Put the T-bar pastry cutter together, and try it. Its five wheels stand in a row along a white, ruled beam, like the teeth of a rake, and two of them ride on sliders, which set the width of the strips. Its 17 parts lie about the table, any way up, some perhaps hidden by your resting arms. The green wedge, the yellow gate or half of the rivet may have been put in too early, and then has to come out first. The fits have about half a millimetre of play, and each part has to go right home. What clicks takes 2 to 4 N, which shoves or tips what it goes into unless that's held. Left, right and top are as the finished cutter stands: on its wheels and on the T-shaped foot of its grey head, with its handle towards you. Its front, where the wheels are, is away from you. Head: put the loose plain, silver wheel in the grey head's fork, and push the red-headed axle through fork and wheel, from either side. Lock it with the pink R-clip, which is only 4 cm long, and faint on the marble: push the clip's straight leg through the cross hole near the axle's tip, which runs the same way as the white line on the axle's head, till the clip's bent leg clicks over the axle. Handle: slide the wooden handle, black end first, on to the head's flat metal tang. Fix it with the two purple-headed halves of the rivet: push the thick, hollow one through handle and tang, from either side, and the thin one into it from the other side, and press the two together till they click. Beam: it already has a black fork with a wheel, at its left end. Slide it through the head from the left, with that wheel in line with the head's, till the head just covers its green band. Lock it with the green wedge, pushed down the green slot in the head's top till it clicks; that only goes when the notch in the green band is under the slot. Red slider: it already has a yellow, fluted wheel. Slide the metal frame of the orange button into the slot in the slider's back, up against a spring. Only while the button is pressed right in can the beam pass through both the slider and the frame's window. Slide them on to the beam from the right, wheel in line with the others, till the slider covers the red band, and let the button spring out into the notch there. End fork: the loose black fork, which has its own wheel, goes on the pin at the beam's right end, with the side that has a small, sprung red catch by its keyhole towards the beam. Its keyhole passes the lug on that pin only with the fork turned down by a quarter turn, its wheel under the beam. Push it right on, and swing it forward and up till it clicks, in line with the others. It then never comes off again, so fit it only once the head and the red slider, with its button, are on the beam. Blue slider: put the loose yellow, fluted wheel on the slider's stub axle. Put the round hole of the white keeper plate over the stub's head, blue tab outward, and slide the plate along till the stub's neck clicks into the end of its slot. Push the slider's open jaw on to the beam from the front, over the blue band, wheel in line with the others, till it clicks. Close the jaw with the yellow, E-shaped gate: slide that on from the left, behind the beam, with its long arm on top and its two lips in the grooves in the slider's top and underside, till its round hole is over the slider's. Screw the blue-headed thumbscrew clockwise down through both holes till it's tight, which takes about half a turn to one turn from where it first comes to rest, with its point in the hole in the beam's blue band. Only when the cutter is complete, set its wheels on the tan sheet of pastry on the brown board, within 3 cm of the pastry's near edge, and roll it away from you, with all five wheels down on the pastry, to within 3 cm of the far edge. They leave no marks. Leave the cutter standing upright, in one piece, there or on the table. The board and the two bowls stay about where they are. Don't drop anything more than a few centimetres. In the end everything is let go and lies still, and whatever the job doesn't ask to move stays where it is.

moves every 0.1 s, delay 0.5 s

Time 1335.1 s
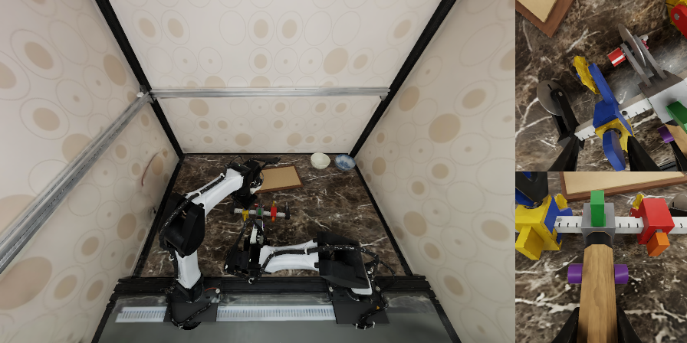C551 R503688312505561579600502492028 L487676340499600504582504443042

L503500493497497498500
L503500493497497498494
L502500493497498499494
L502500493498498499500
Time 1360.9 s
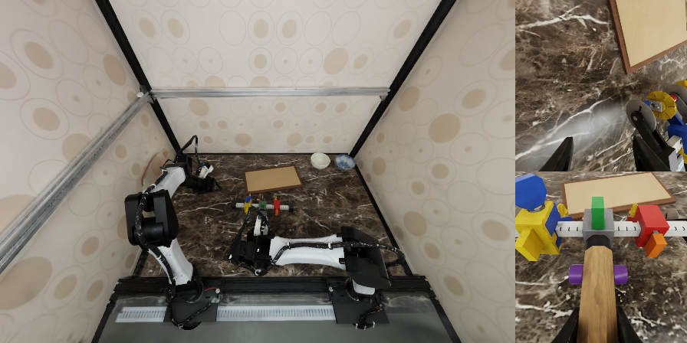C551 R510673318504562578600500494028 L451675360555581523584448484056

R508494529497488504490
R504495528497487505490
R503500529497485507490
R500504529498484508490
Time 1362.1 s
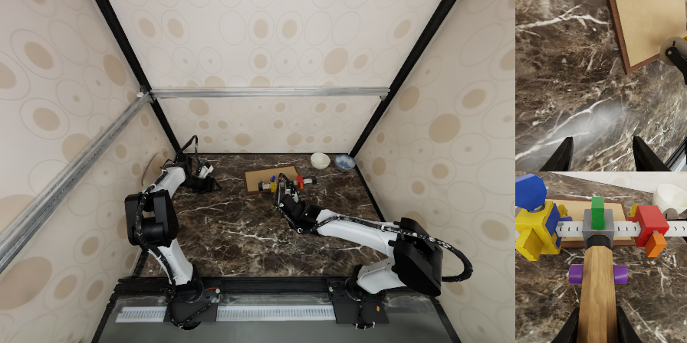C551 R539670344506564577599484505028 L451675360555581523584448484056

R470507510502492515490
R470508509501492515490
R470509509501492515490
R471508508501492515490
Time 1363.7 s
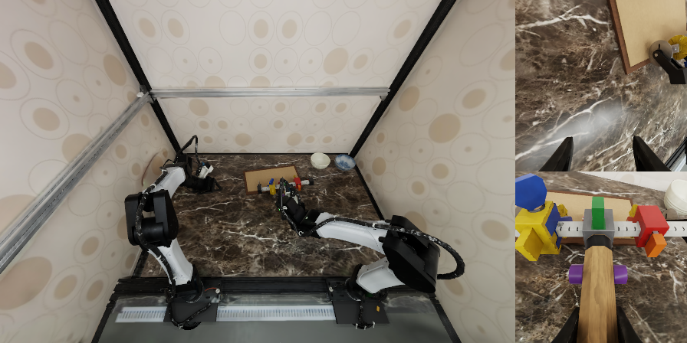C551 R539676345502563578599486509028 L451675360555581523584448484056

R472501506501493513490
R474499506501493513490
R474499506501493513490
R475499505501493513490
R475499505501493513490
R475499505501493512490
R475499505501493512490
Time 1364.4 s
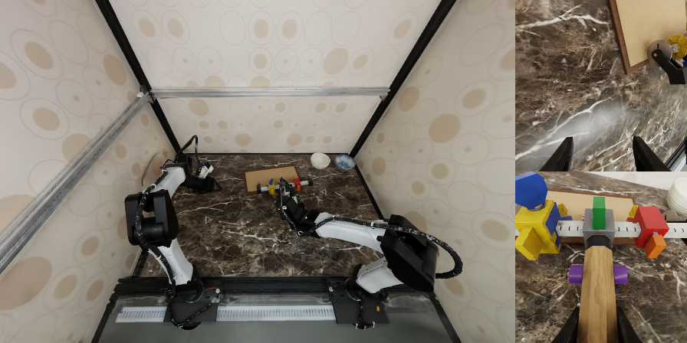C551 R538677345501563577599487510028 L451675360555581523584448484056

R475499505501493512490
R475499505501493512490
R475499505501493512490
R475499505501493512490
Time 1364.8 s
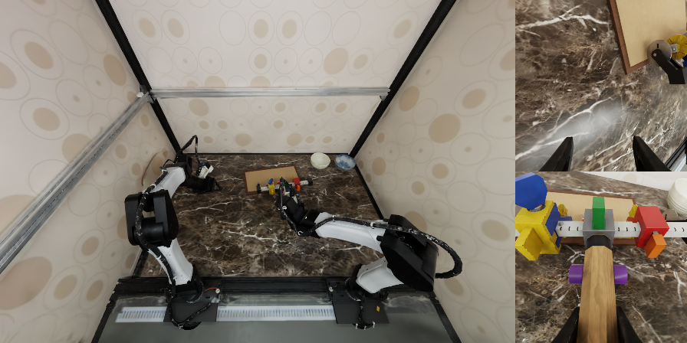C551 R538677345501563578599487510028 L451675360555581523584448484056

R476499504501494512490
R479497504501494511490
R483496503501496509490
R486495503501496508490
R487495503502497507490
R487494503502497507490
R488494504502497507490
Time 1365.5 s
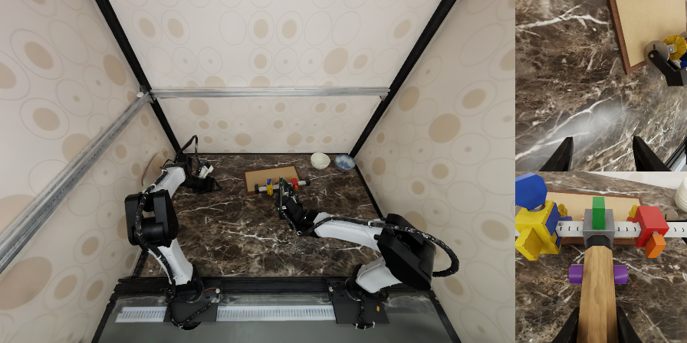C551 R535678345496564577599491513028 L451675360555581523584448484056

R488494504502497507490
R488494504502497507490
R488494503502497507490
R488494503502497507490
R489495503502497507490
R490495503502498506490
R490494504502498506490
R491494504502498505490
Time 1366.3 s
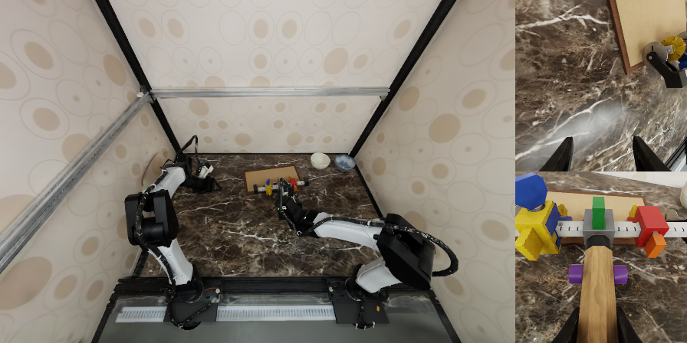C551 R535678345495564577599492513028 L451675360555581523584448484056

R490493504502498505490
R491493504502498505490
R490496504502498506490
R490498504503498506490
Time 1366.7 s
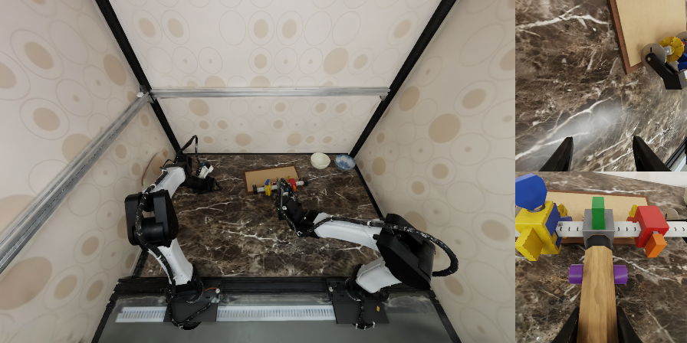C551 R534678345493564577599493514028 L451675360555581523584448484056

R490500504503498507490
R490502504503498507490
R490502504503498507490
R490501504503498507490
R490499504503498507490
R490498503502497506490
R491497503502497505490
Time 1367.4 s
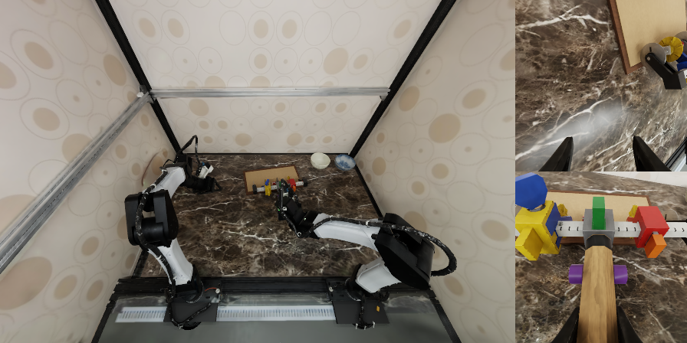C551 R534680345493563577599494514028 L451675360555581523584448484056

R491497502501497505490
R491497502501497505490
R491496502501498505490
R491496502501498505490
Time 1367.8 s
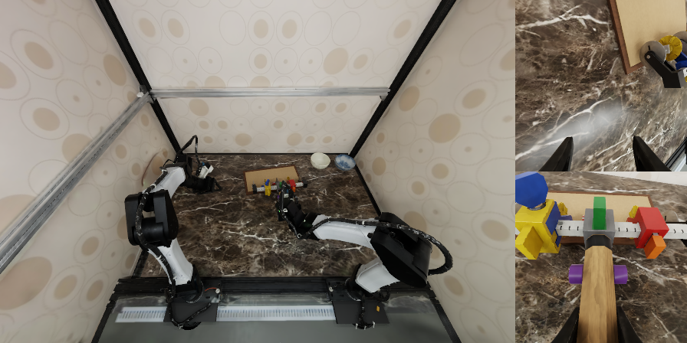C551 R534681346492562578599496514028 L451675360555581523584448484056

R491497502501497505490
R491497502501498505490
R491496502501498505490
R491497502501498505490
R491497502501497505490
R491497502501498505490
R491497502501498505490
R491496502501498505490
R491496502501498504490
R491497502501497504490
R491495502501497504490
R492493502501497504490
R492492503501497504490
R492490503501497504490
R493489503501497504490
R493488503501497504490
R493486504501497504490
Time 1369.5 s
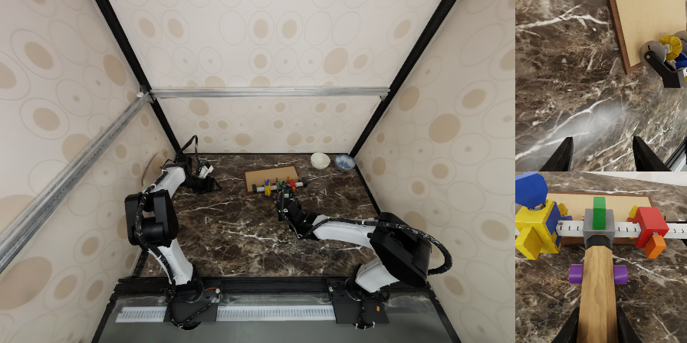C551 R534681346491561578599496514028 L451675360555581523584448484056

R493484504501497504490
R493484503501498504490
R493484503501498504490
R492484503502498505490
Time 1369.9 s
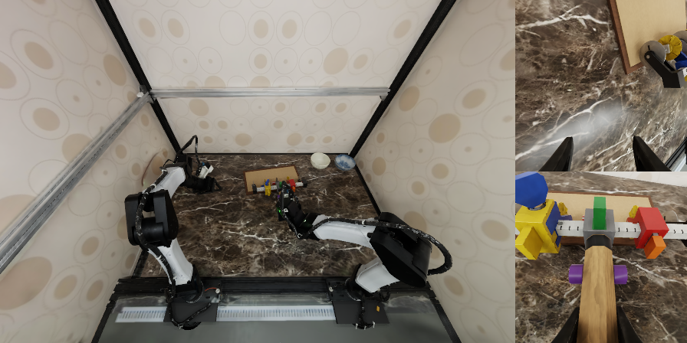C551 R534681346491562578599495515028 L451675360555581523584448484056

R492483504502498505490
R492484503502498505490
R492484503502498505490
R492483504502498505490
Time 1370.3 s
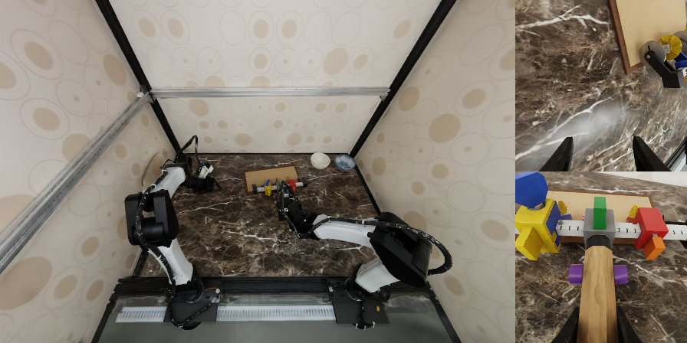C551 R534681346491562578599494516028 L451675360555581523584448484056

R492484503502498505490
R492484503502498505490
R492484503502498505490
R492484503502498505490
R492484503502498505490
R492485503502498505490
R493487503502498504490
R494489503502499504490
R495491504502500503490
R495491504502500503490
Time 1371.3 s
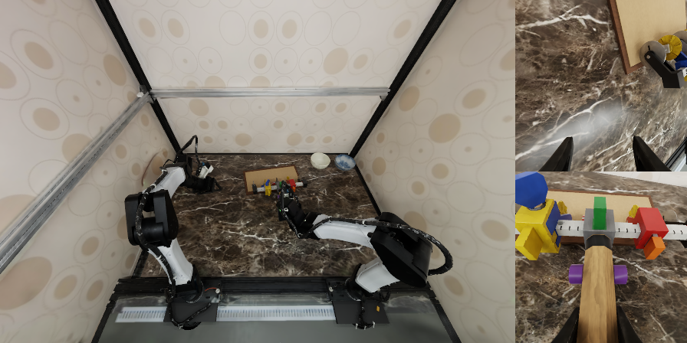C551 R534681346491562578599494516028 L451675360555581523584448484056

R495490504502500503490
R495491504502500503490
R495491504502500504490
R496492504502500504490
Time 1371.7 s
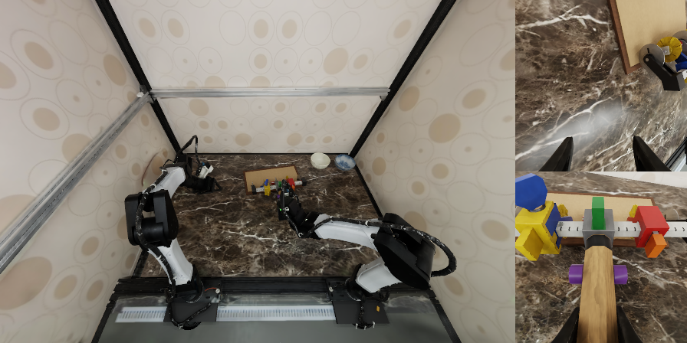C551 R534680346489562577598495517028 L451675360555581523584448484056

R496492504502500504490
R496491504503500503490
R495491503503500503490
R495491503503500503490
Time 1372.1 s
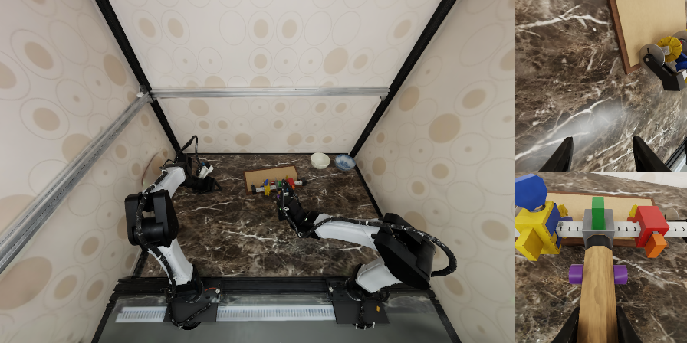C551 R534679346489563577598495517028 L451675360555581523584448484056

R496494503502500503490
R496497502501500504490
R497500502501501504490
R497503501500501504490
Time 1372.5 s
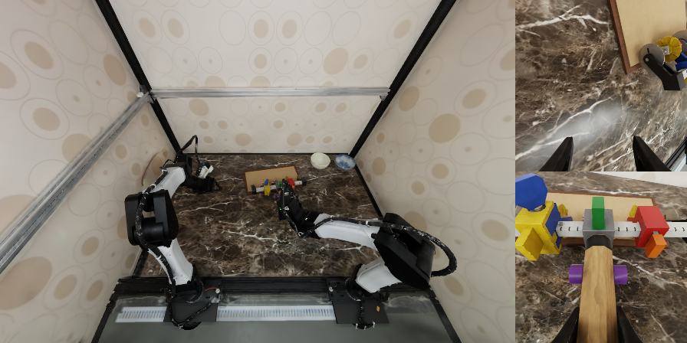C551 R534679346489563577598495518028 L451675360555581523584448484056

R498506501499501504490
R498508501499501504490
R498508501499501503490
R499511500499501503490
R499513499498501503490
R499513499498501502490
R499513499
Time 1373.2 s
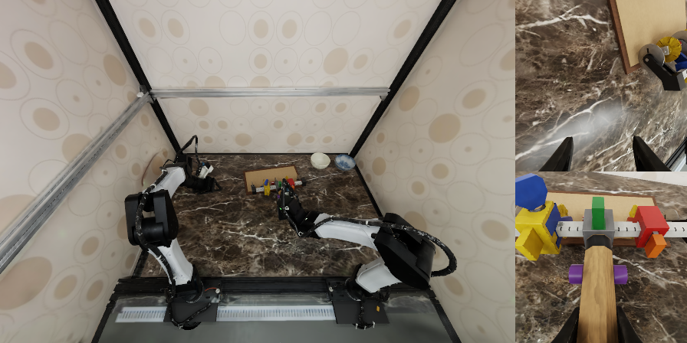C551 R534680346488563577598497518028 L451675360555581523584448484056

R499513499
R499513499
R499513499
R499513499
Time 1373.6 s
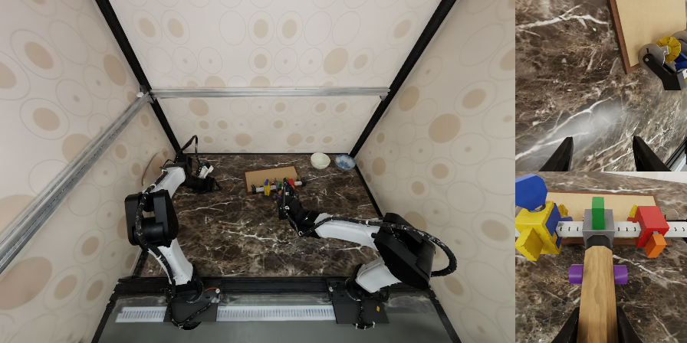C551 R533680346488564576598498517028 L451675360555581523584448484056

R499513499
R500511499
R501508498
R502507497
R502507497
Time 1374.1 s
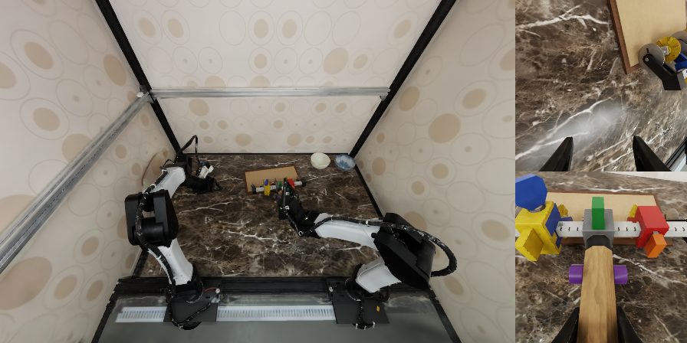C551 R533680346488564576599499517028 L451675360555581523584448484056

R502507497
R502507497
R502507497
R502507497
